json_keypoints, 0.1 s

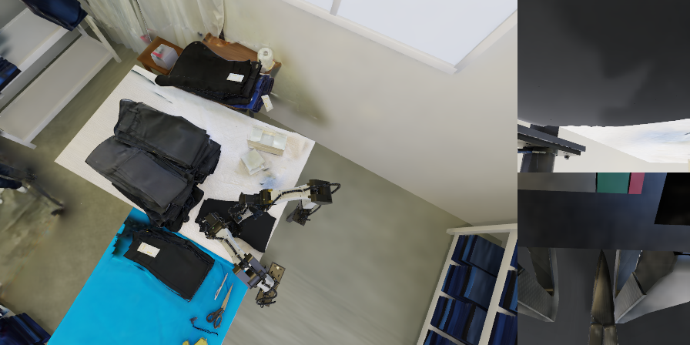R 270 -24 105, 22 48 -85, 91 -42 0, 14. L 277 12 92, -31 -55 -78, 90 -44 -5, 30. Camera 148 72 1364, 13 -26 -96, -89 -45 0
{"right": {"points": [243.2, -81.9, 206.9, 254.3, -17.0, 105.2, 285.2, -31.3, 105.1]}, "left": {"points": [314.6, 78.0, 184.8, 299.2, 1.2, 90.6, 254.8, 23.2, 93.0]}}

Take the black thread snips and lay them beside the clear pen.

{"right": {"points": [243.2, -81.9, 206.9, 260.7, -19.9, 105.2, 278.8, -28.4, 105.1]}, "left": {"points": [317.5, 76.7, 188.7, 307.8, -2.2, 95.5, 262.9, 18.6, 95.6]}}
